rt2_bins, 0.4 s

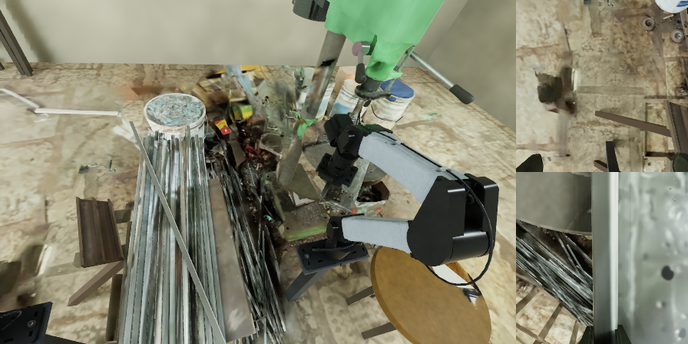R 184 -448 25, 21 -23 -95, -72 -69 1, 14. L 276 449 233, 45 0 -89, 1 -100 1, 92. Camera -181 -31 569, 60 -28 -75, -27 -95 14

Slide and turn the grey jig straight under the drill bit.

0 138 135 128 128 127 114 255 128 128 128 128 128 128 0
